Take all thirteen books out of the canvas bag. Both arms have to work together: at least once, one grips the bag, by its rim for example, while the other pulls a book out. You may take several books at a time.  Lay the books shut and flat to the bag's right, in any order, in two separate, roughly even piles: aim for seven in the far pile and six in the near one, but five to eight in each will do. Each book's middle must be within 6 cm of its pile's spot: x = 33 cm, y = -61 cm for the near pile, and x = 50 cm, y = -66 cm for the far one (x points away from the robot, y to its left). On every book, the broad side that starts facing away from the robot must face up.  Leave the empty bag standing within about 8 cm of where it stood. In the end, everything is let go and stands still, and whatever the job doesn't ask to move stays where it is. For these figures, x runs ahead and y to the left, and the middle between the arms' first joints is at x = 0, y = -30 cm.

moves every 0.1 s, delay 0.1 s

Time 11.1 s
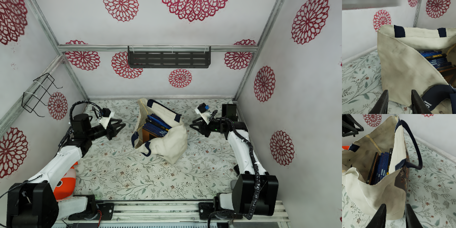C550 R528660366424548543554511584026 L440664366571529564568498426038

R505478504492513479500 L474505464490484509506
R500482507492514479500 L477509463489484509512
R496489510491515479500 L480510461489484509512
R495495511491515480500 L482509464490484509506
R492498513492515480500 L484507466490483509509
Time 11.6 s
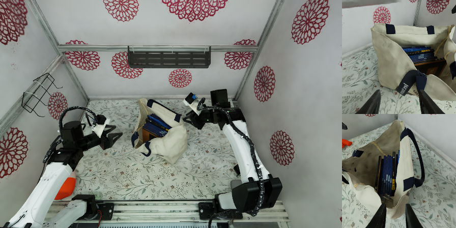C550 R516648364434563541555504583026 L441660350566536566571498430055

R491499515494515480500 L485507469490483509509
R490500516495514481500 L485505473492483508506
R489505519497513483500 L485503477494482507500
R489509521498512484500 L486504481495482507500
R486512523499511484500 L488503483496481507500
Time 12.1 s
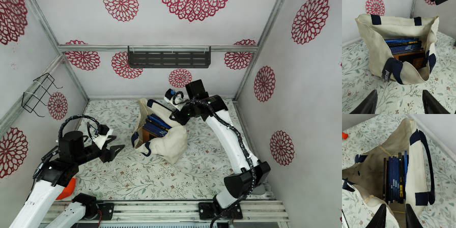C550 R502646364445575537557500582026 L446659335564544563572497430064

R497509522501511487500 L482503494498481506500
R498514523501510487500 L482503497499480505500
R497518524501510487500 L483502498500479505500
R489519527502509487500 L490499494501482504500
R487530525501508486500 L492497493501481504500
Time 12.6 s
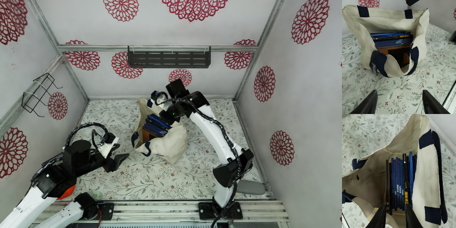C550 R489651366453581535556497583026 L454661325563550560570497429064

R494533523501508486500 L489495497502478503500
R502530524501509487500 L487495501503478503500
R509519525503509490500 L480497511503477503500
R512516525504509491500 L474498519504477503500
R513514524505509491500 L471496522504479502500
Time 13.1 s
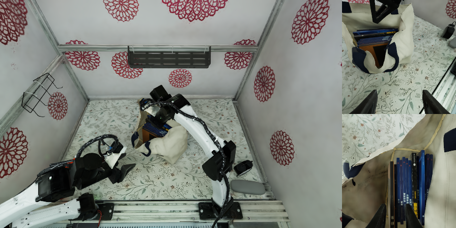C550 R482663366462587530555496583026 L459661318559553561573496432064

R512515523505508492500 L473495520505483502500
R512518523504508492500 L476494518505485502500
R512520524504508492500 L477495516505486502500
R512518525504508492500 L480495514505488501500
R512516525504508492500 L484495511504491501500
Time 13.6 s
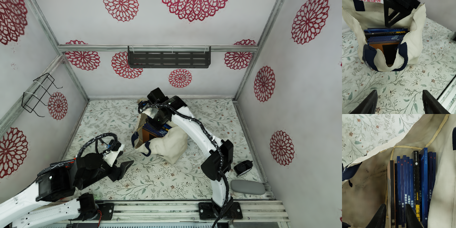C550 R481666366465589530556494583026 L455660320553552567579498439064

R512515524504507493500 L489497507503494501500
R513515524504507493500 L495499504501497501500
R513511524505507494500 L498500501
R514510523505507494500
R514509523505507494500
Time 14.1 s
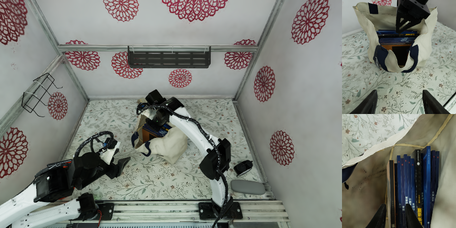C550 R480669366466589530556494583026 L452660322548551571583500444064

R515508523505507494500
R515507523505507494500
R515507522504507494500
R513506519504506495500
R512502516503505496500
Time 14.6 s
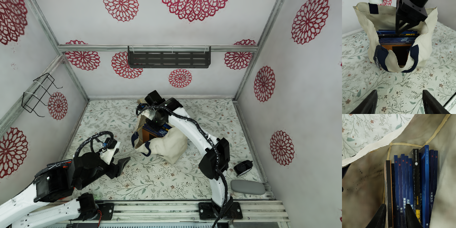C550 R481672368470590531557491581026 L452659322548551571583500444064

R509497512503504498500
R505495506502502500500
R501495502
R499496499
R499496499
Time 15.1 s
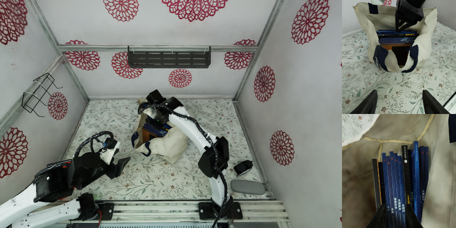C550 R484672372474590534560487579026 L452659322549551571582500443064

R499496499
R499496499
R499497499
hold
hold
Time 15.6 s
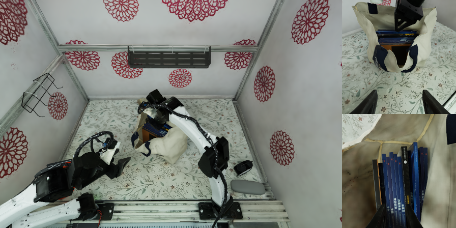C550 R484672372473590535560487579026 L452659322549551571582500443064

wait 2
R497505493492500501505 L504506505507500496500
R494511486484500502505 L507512510513500492500
R492519480476500503500 L511520515519500489500
R493531474469500502500 L513519518522500487500
R496536472469500500500 L516509522522500486500
R497534472472501500500 L517499523522500485500
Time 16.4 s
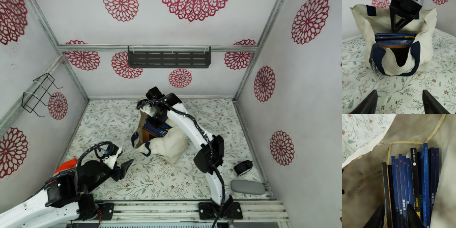C550 R480674369468593518561506579031 L455671326553535577582501443064

R499529477480500499500 L519490523517500488500
R499526483486500499500 L521488522512502491500
R501527489491500499500 L521490523508502494500
R501531491492500498500 L520495522506502496500
R501524494496498498500 L519497519505503497500
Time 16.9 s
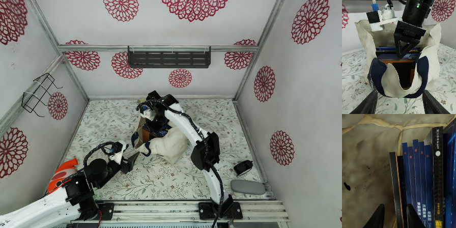C550 R480684364470595503561517577031 L460670336553521582584501445064

R501512497500497499500 L518497517504503497500
R501507497500497500500 L514495512504503497500
R502506496501496499495 L510492506504502496500
R503505495502495498495 L506490502504502497500
R504503494501495498500 L503489501504501497491
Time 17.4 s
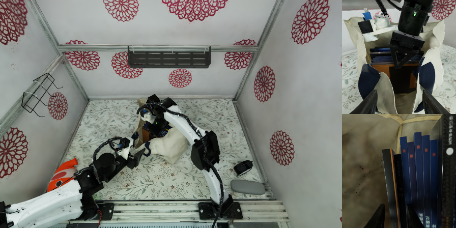C550 R480687365470595503560516578027 L464672340555522581582501443064

R504500494501496498500 L503492501503501498491
R504499494501497498500 L502493501503501498495
R504499494 L501494501503500498500
R503499494 L501496501
R503499494
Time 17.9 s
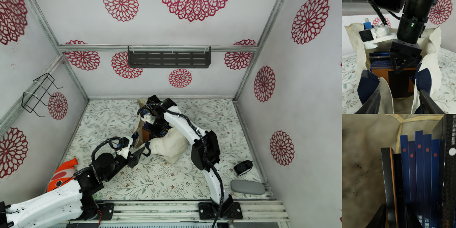C550 R481688365471596504559515580027 L465670340557518581582500442056

R502500495499499499493 L500502500500500501481
R502501497499500499493 L500504500499500501481
R501502497 L499504500499499501489
R501502497 L498504501499499501491
R501501498 L498504501499499501491
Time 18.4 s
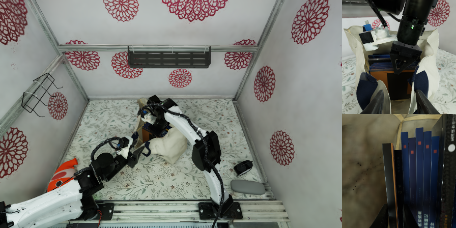C550 R481688364471596504558514580020 L466669340558517580581500442046

L498504501499499501491
R500499499499500500480 L498504501
R499499499500500501480 L498504501
R500499501500501500490 L498504501
R501500500499501500490 L498503500
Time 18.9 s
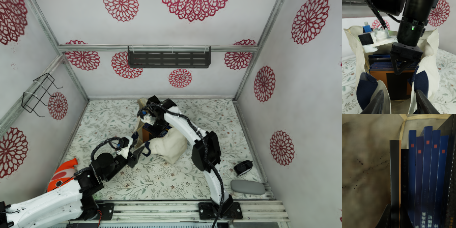C550 R481687364471596503557514581011 L466669340558517580581500442046

R501500500499502500490 L498503500
L498504501
L498504501
L499504500
L499503500
L499504500
L499504500
L499503500
R500496501501501501490 L499503500
R499493502503501503490 L499503500
R498490502504501504490 L499503500
R497488503505501505490 L499503500
R497487503505501505490 L499503500
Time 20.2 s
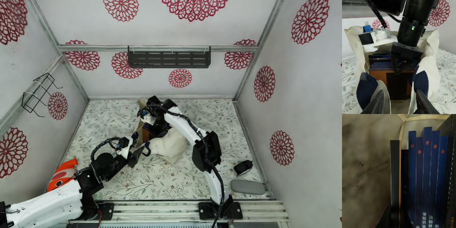C550 R480687364470595504558515580011 L466669340557517580581501442046

R496485504505501505490 L499503500
R495482504506501506490 L499503500
R495482504506501506490 L499503500
R495482504506500506490 L499503500
R496484503506499505490 L499503500
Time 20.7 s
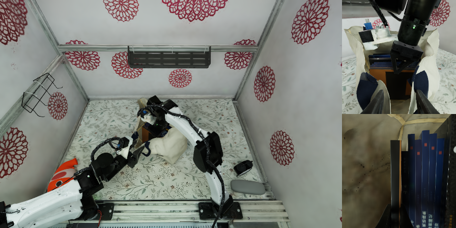C550 R480686364468594507559515579011 L466669340557517580581501442046

R497486503505499504490 L499503500
R497488502505498503490 L499503500
R497489502505498503490 L499502500
R498489502505498503490 L499503500
R498492502504497502490 L499503500
